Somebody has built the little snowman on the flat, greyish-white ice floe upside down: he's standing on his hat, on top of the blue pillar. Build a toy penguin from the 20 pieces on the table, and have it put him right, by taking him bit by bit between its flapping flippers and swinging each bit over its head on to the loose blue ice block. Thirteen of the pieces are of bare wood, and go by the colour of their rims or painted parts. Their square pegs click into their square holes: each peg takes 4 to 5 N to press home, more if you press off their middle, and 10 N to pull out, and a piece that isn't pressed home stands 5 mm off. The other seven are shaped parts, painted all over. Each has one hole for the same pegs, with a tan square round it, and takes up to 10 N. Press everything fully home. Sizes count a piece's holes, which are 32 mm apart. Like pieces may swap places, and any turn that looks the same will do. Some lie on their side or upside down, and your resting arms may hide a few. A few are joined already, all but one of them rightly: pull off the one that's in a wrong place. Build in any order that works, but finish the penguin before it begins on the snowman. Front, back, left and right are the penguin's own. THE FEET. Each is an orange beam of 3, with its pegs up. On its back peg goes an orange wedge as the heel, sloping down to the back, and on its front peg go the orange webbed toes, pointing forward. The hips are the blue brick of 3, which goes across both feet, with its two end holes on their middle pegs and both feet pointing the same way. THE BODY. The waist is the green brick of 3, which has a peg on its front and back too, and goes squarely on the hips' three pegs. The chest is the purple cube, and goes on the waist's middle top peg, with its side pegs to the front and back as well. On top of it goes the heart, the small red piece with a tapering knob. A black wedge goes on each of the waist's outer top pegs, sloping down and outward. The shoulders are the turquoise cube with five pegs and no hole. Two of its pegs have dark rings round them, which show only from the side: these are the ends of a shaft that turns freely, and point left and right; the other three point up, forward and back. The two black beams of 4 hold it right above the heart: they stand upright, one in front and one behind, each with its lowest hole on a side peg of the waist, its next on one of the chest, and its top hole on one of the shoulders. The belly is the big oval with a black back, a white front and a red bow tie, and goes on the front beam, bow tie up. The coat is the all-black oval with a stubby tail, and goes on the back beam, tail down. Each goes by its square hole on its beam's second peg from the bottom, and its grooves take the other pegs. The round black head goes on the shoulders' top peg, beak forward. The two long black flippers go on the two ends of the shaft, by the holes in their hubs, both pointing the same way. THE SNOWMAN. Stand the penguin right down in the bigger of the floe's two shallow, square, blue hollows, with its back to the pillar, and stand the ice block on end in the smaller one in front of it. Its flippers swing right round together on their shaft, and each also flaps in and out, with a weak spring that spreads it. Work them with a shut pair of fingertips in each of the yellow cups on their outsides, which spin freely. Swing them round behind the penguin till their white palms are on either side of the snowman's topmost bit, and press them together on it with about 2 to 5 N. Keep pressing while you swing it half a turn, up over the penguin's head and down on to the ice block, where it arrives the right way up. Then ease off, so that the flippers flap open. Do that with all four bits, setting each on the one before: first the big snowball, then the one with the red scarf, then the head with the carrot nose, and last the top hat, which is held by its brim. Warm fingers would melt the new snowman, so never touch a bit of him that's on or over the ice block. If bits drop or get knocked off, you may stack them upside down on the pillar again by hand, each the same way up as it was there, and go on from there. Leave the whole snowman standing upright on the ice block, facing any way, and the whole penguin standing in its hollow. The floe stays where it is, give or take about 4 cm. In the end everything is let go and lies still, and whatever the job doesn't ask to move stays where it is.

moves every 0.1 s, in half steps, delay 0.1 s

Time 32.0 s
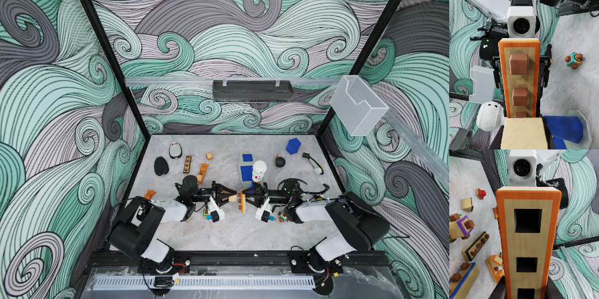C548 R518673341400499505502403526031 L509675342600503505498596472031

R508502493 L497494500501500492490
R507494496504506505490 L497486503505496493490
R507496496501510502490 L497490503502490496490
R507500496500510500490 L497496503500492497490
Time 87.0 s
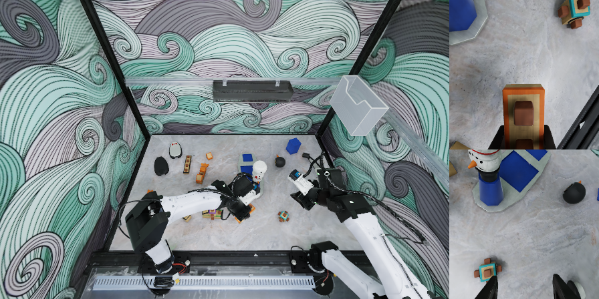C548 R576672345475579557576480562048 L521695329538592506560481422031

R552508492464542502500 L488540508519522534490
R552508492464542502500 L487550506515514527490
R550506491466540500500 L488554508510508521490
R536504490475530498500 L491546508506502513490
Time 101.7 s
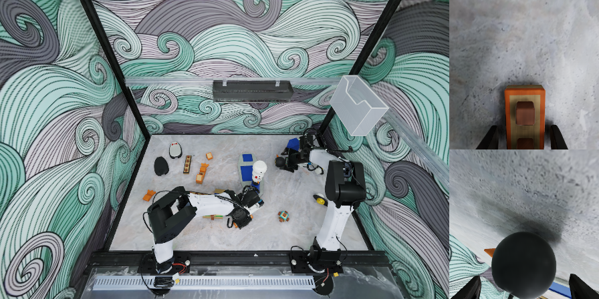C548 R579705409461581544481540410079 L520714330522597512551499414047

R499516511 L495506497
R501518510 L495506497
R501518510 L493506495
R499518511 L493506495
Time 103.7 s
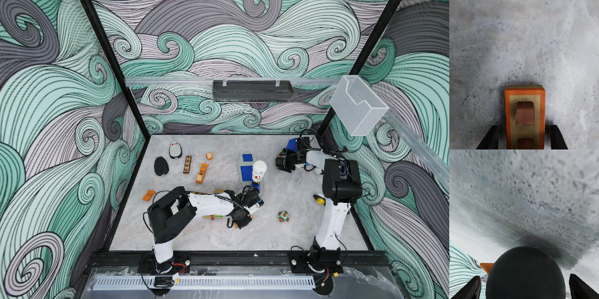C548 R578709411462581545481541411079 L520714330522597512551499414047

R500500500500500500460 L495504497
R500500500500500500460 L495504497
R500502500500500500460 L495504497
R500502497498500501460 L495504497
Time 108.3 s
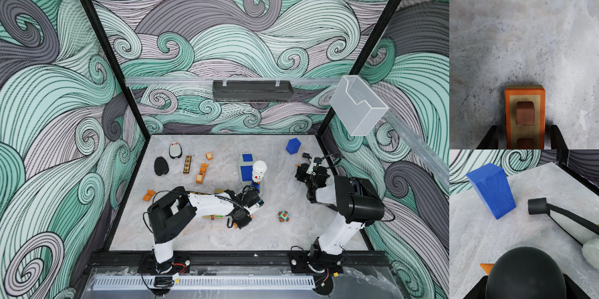C548 R609705396515543589594520474063 L520714330522597512551499414047

R512484508512500495490 L495504497
R512476508512500495490 L495504497
R512472508512500495490 L495504497
R511472509512500495490 L495504497
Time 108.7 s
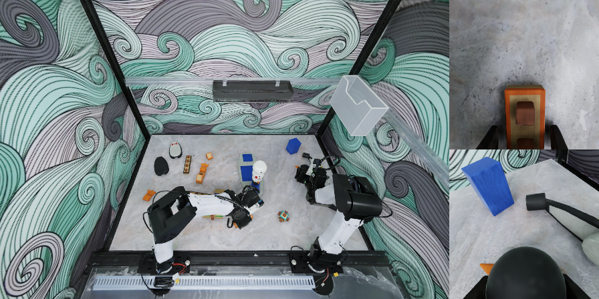C548 R609706396516543589594520474063 L520714330522597512551499414047

R509474508510500496490 L495504497
R509474508510500496490 L495504497
R509476508510500496490 L495504497
R509474508510500496490 L495504497
R509476508510500496490 L495504497
R508476506510500496490 L495504497
R509476508510500496490 L495504497
R508476506507500496490 L495504497
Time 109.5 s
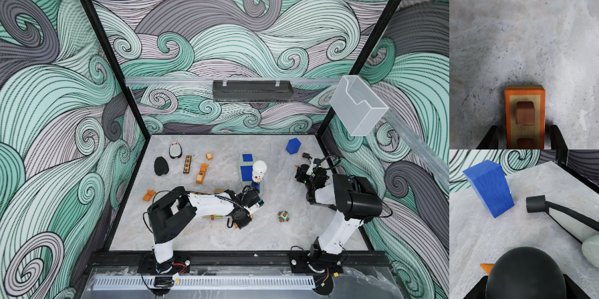C548 R609706396516542589595520474063 L520714330522597512551499414047

R508478506507500496490 L495504497
R508478506507500496490 L495504497
R508478506507500496490 L495504497
R508478506507500496490 L495504497
R508478506507500496490 L495504497
R508478506507500496490 L495504497
R507478508509500498490 L495504497
R504478507507500499490 L495504497
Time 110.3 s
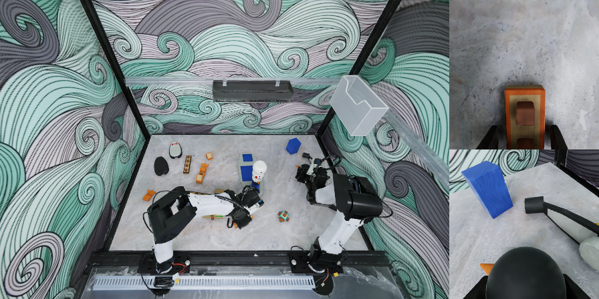C548 R610706396517542589595519474063 L520714330522597512551499414047

R501480507507500499490 L495504497
R502482506507500499490 L495504497
R500482506507500499490 L495504497
R502482506507500499490 L495504497
R501484504 L495504497
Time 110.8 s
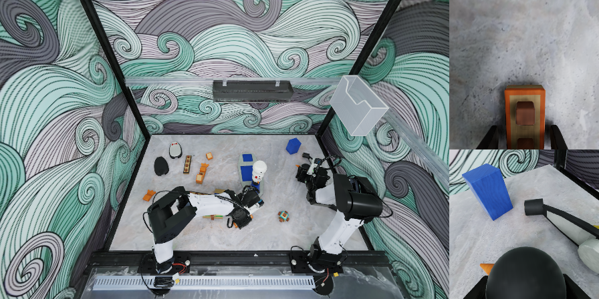C548 R610705396517541590595519474063 L520714330522597512551499414047

R501484504 L495504497
R501486504 L495506497
R501486504 L495504497
R501486504 L495504497
R501486504 L495504497
R501486504 L495504497
R501486504 L495504497
R501486504 L495504497
R500488503 L495504497
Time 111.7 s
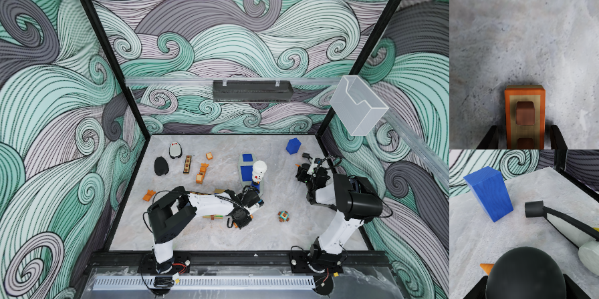C548 R610704397517540590595519474063 L520714330522597512551499414047

R500490503 L495504497
R501492502 L495504497
R501492502 L495504497
R501492502 L495504497
R501494502 L495504497
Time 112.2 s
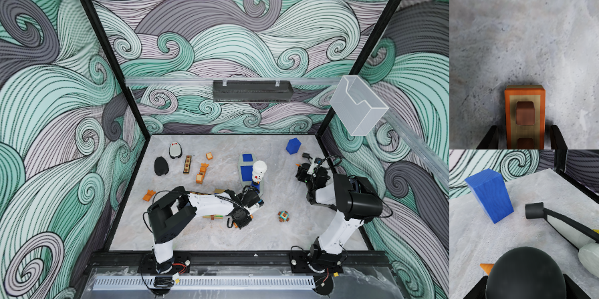C548 R610704397517539590595519474063 L520714330522597512551499414047

R501494502 L495504497
R501500502 L495504497
R501510502 L495504497
R501520502 L495504497
R502532499 L495504497
R500532497 L495504497
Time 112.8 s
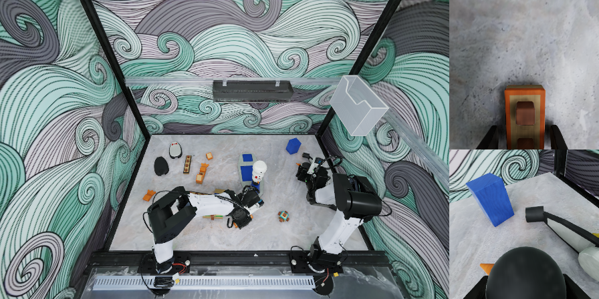C548 R610703397517537591595519474063 L520714330522597512551499414047

R502528496 L495504497
R500526497 L495504497
R500530497 L495504497
R499528496 L495504497
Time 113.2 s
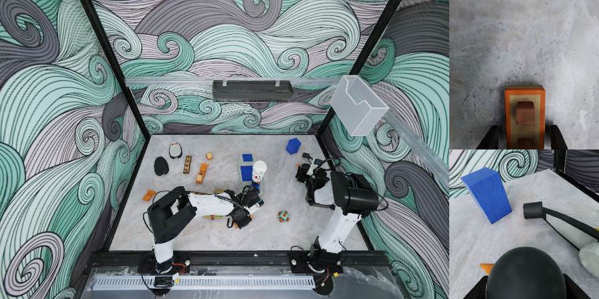C548 R611707398518537591595519474063 L520714330522597512551499414047

R499526496 L495504497
R499526496 L495504497
R499528496497500500490 L495504497
R499526493 L495504497
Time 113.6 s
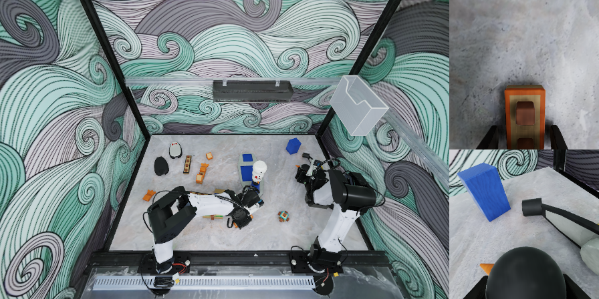C548 R611709398518537591595519474063 L520714330522597512551499414047

R499520493 L495504497
R498514494 L495504497
R498516494 L495504497
R498518494 L495504497
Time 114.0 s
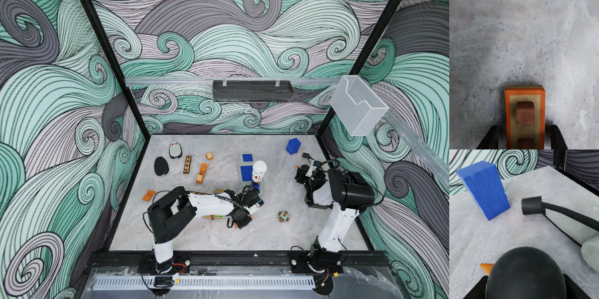C548 R611709398518536592595519474063 L520714330522597512551499414047

R499520493494500500490 L495504497
R499520493494500500490 L495504497
R499520493494500500490 L495504497
R498520494493500501490 L495504497
R499520493493500501490 L495504497
R498518494 L495504497
R498516494 L495504497
R498516494 L495504497
R498518494 L495504497
R498518494 L495504497
R499518493 L495504497
R498518494 L495504497
R498518494 L495504497
R498518494494500500519 L493494495
R498518494496500501519 L489482494
R499518493496500501517 L486462493
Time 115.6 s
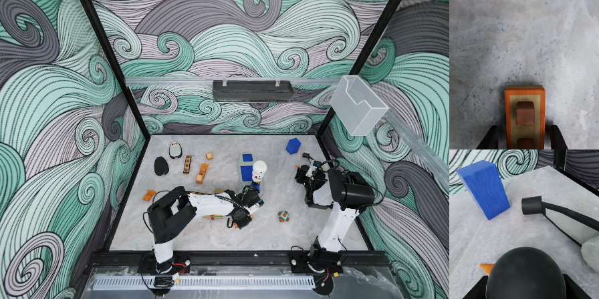C548 R611710398518536592595519474064 L520714330522597512551499414047

R499516493 L481442493
R498516494493500501500 L475428498500494500500
R498516494493500501500 L482416510505490496500
R498516494493500501500 L476412534511478491500
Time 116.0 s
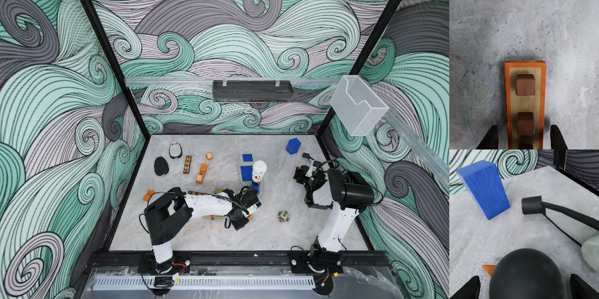C548 R611710398518536592595519474080 L516713327516598509551499414047

R498516494493500501500 L466416556512466490500
R498516494493500501500 L455420573515456490500
R498516494493500501500 L452424582518450490500
R500516494 L470438560516464491500
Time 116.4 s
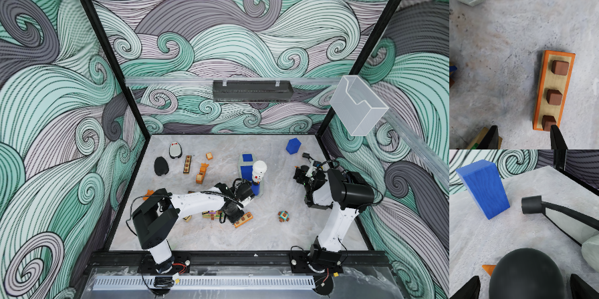C548 R611710398518536591595519474080 L509704333515598514564501423047

R500512494 L477442565516462491500
R500508497 L479442576519458491500
R499506498 L477442599521450490500
R499506498 L479444611523448490500
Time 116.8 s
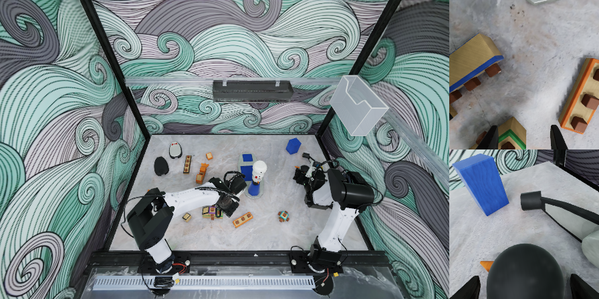C548 R611711397518538591595518474080 L503701340511597520578504437047

R499504498 L491454587521460490500
L488464584519462491505
R502504499 L488464590519458491505
L495460586519464491500
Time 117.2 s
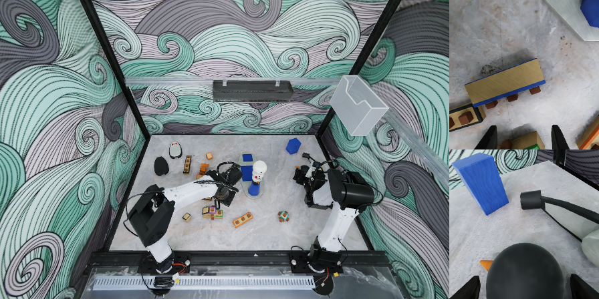C548 R611711397518538591595518474080 L499700351506596527589507455050

R502504499 L492458594523462490500
L486458597523458490500
L487460588522464492500
L483458597523460490500
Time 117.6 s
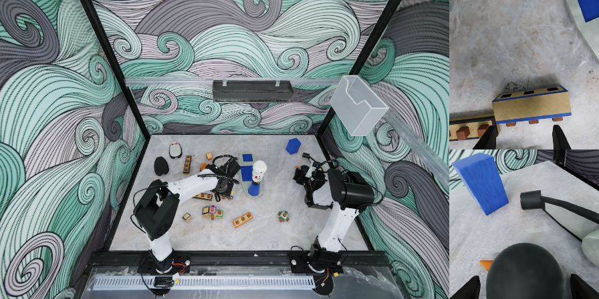C548 R611711397518538591595518474080 L496699359502595531595508470051

L480458599525458492500
L484458588525464492500
L478458593525462492500
L473458597526460493500
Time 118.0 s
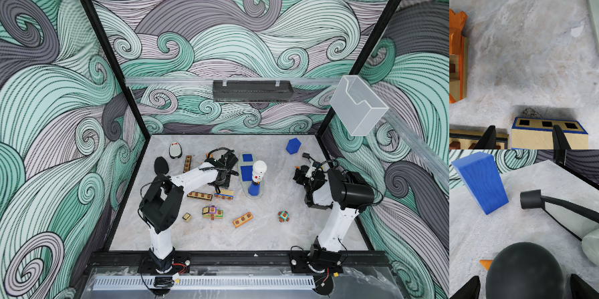C548 R611711397518539591595518474080 L493699371495593536599509490051

L478458591525464492500
L476462595526464493500
L476466598526462493500
L477466605526464493500
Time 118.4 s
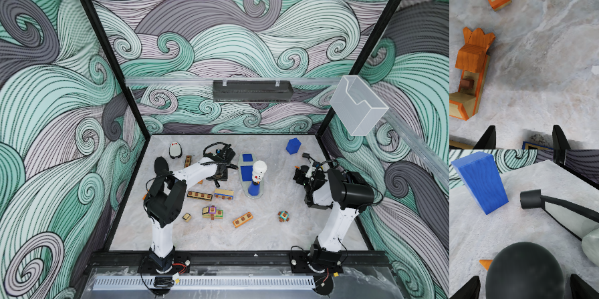C548 R611712397518539591595518474080 L489699381489591539599509507051

L475470612526462493500
L475470612527462495500
L475472614527462495500
L478470585523472496500
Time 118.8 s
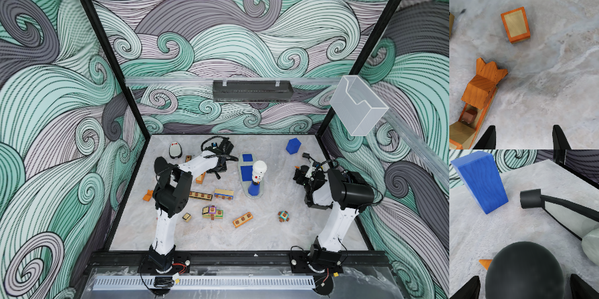C548 R611712397518539590595518474080 L486701395483589542597506525051

L474472583521474497500
L474472583520474499500
L476472592521474497500
L475476575518476500500
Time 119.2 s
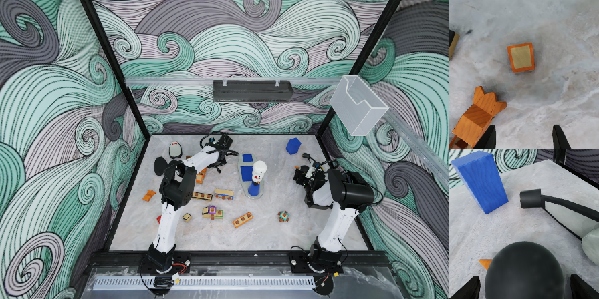C548 R611712397518539590595518474080 L484702404480587545594504535051

L473480558516480500500
L477482549514484501500
L478482545513488500500
L480480544513490500500
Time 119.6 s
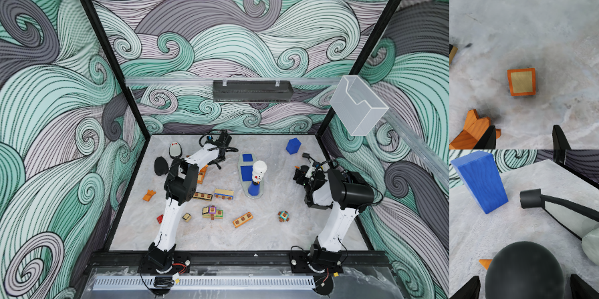C548 R611712397518539590595518474080 L482705412476586545590503543051

L482476540513490500500
L486474539513492500500
L486476536514494501500
L485480534513494500500
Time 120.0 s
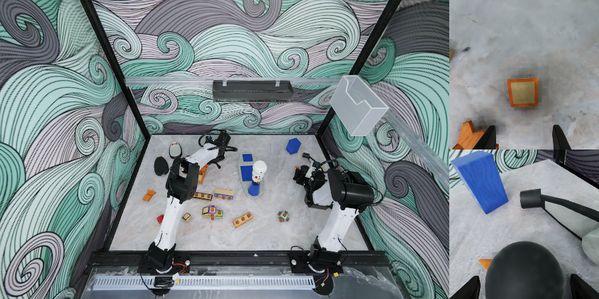C548 R611712397518539590595518474080 L481708415475586545589503545051

L485480534513494500500
L486478533513494500500
L491472532513496500500
L493466532516496500500
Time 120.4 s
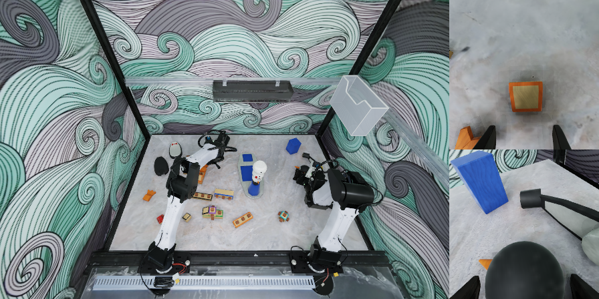C548 R611712397518539590595518474080 L480710415474586544589504546051

L493462532516496500500
L493462532516496500500
L492464531516496500500
L492464531516496500500
L492464531514496498500
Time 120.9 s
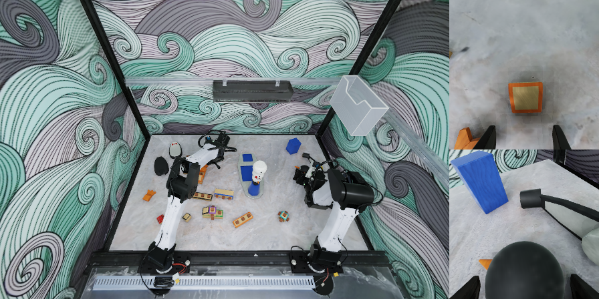C548 R611712397518539590595518474080 L480710415474586544589503546051

L494464529513496500500
L492464528513496500500
L492464528513496500500
L491466526513496500500
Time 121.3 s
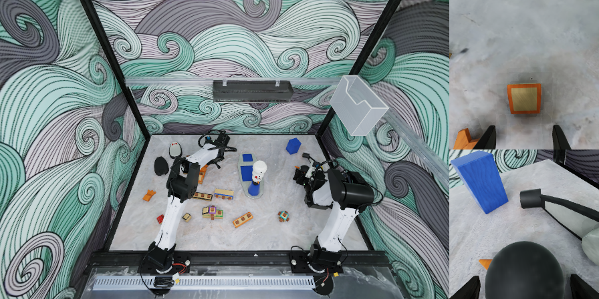C548 R611712397518539590595518474080 L480710416474586545589503546051

L491466526513496500500
L491466526513496500500
L491466526513496500500
L491466526513496500500
L493466525513496500500
L496472522510498499500
L500482513507500499500
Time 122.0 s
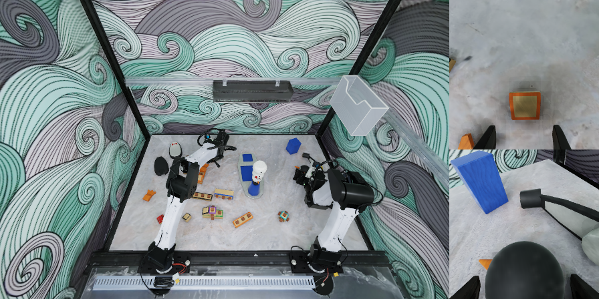C548 R611712397518539590595518474080 L479708418473585546588502547051

L501488507
L501490504
L500490503
L500492503
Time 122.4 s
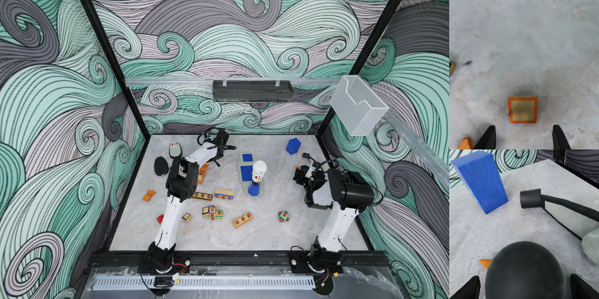C548 R611712397518539590595518474080 L479707419474584548588500548051

L500492503
L498492501
L498492501
L498492501
L498492501
L498492501
L498492501
L500492500
L495498504
L494506508
L489516515
L487526516
L491530513
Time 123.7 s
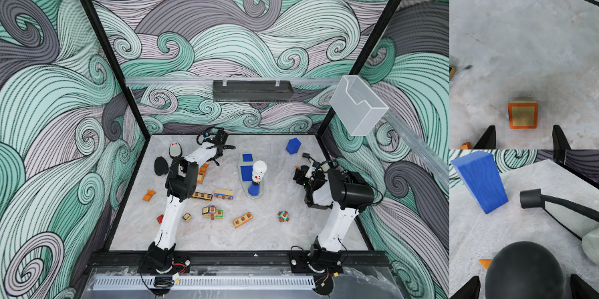C548 R611712397518539590595518474080 L478707421474583549588499548051

L494534511
L498530510
L499526508
L499524508
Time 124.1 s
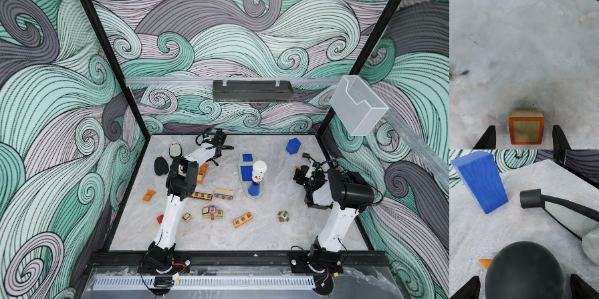C548 R611712397518539590595518474080 L477710422473583549587499549052

L499524508
L499524508
L501522507
L502516506
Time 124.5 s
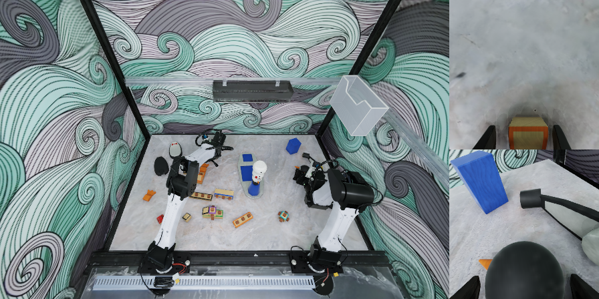C548 R611712397518539590595518474080 L476713423473583549587500549052

L504512505
L505510503
L505510503
L504510502
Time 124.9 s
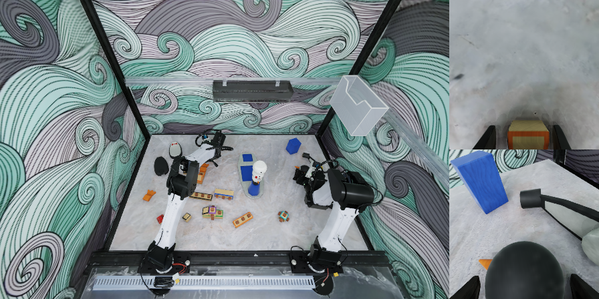C548 R611712397518539590595518474080 L476713424473583549587500549052

L504510502
L504508502
L504508502
L504508502
L504508502
L504508502
L504508502
L504508502
L504508502
L504504502
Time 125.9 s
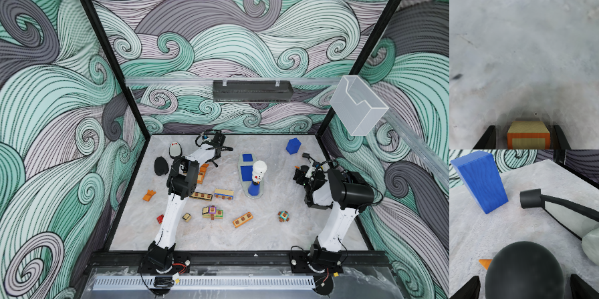C548 R611712397518539590595518474080 L475714424473583549588500548052

L504500502
L504500502
L504500502
L504500502
L504500502
L504500502
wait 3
R499492493 L503500500500498500460
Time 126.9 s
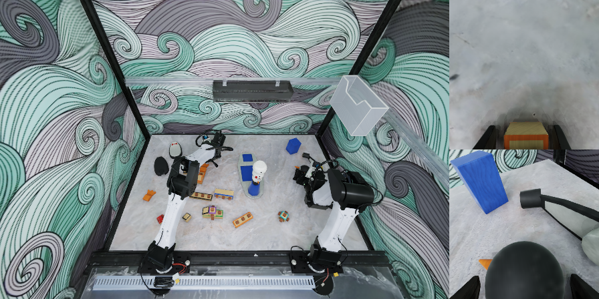C548 R611712397518539590595518474080 L476715424473583549588500548052

R497482487 L502500499500498500460
R493468474 L500490497500498500467
R493450464 L499480496500500500470
R490442461 L501462492500500500470
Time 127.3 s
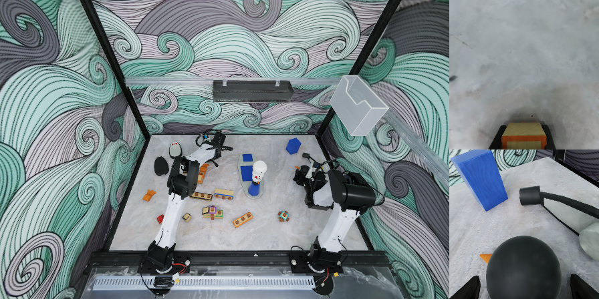C548 R611712396517540590595518474080 L476714424474583549588500548031

R490448461502498499500 L504446489500502500470
R482468458495492497500 L509434474500508500490
R471480454490486495500 L515424463500514500490
R455490454486476493500 L526416441499524498490
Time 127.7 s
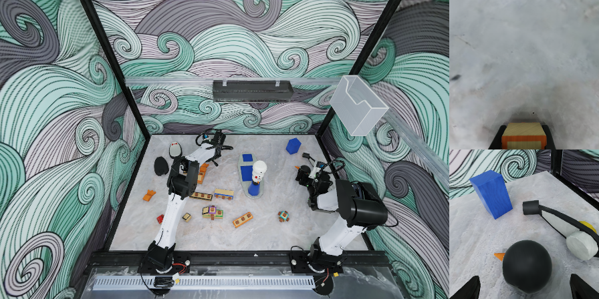C548 R610702390518538591595517474080 L476713423474584548589501547031

R444496453484468490500 L532418424500532497490
R442502460482466492500 L539432426500532497490
R438506456482464492505 L545440427502536496490
R435510453482462492505 L546444431505538496490
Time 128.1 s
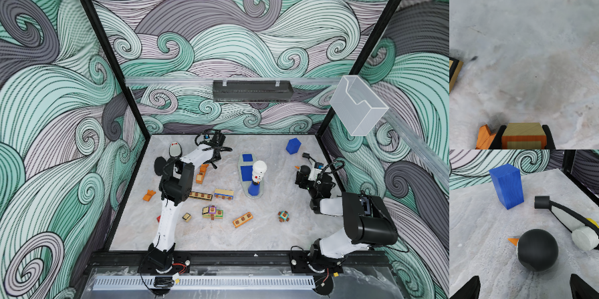C548 R605699384510541590598512484082 L478704413480585549594502535031

R437512451482462492500 L540450431503536497490
R436510447484460490500 L543448431505538496490
R432508443484458490500 L546450428506540495490
R436510444485462492500 L540458431505536496490
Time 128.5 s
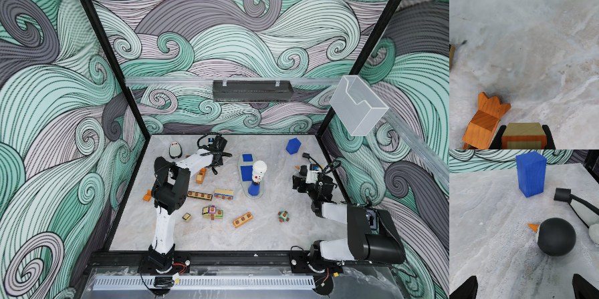C548 R598698379498547588600506499085 L483701401489586550598502518031

R436510442485460492500 L543462428503536495490
R435514437483458493500 L545464427505538493490
R439516439485462495500 L539470429505536493490
R437514433485458495506 L541468425506538495490
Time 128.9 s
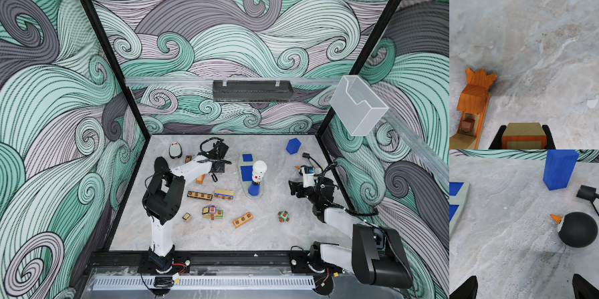C548 R590697372486551585599501515085 L488698390499587550600502500031

R436518429485456495506 L544464425506540495490
R441516432485460495500 L539468432506536495490
R437516427486458496500 L541468428506536495490
R436518423485456495500 L541472422506538495490
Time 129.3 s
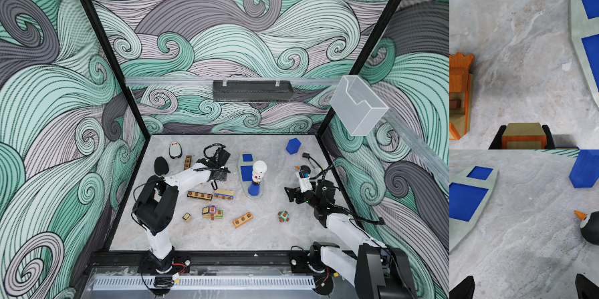C548 R584696365475555580595498532090 L493696379508587549598501482031

R443516428486460496500 L537476426503534495490
R442516423487458498505 L537474423505536493490
R441518416486456499505 L537474420505538493490
R445516424486460499500 L532478424505536496490
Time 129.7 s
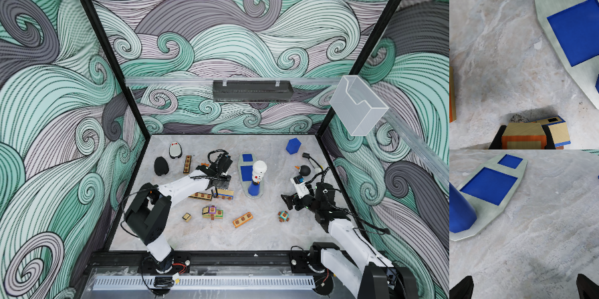C548 R577696357464559573588495548094 L497694368517586547594500465031

R442516418487458500500 L535476422506538495490
R444516414487456500500 L536476419503538495490
R449512420490460501500 L530482424503534495490
R448510415490458501500 L533484419503536495490
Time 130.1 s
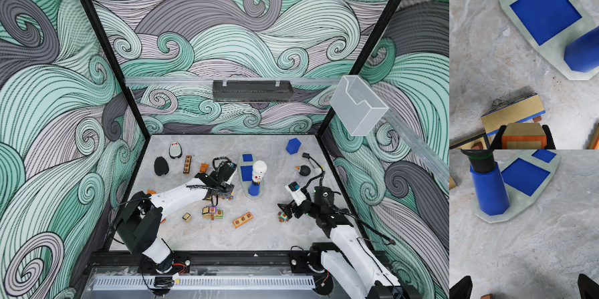C548 R570696348453561564578494562095 L502692357527586544586500449031

R447512411489456502500 L530492413502538496490
R455514417489460502500 L527492421502534496490
R460510423490464504500 L528494420503536495490
R461508428490466504500 L529498417505538493490
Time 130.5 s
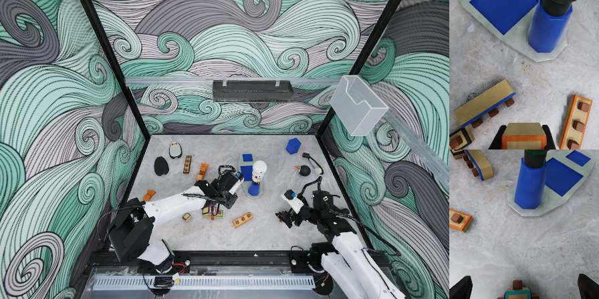C548 R565696340445563555567494574095 L507692347534586539577500436031

R465506435491470505500 L528502423505534493490
R471506445491474505500 L529500430505532493490
R479504457494480505500 L527498440505528490490
R481502463494484505500 L525498444505526490490
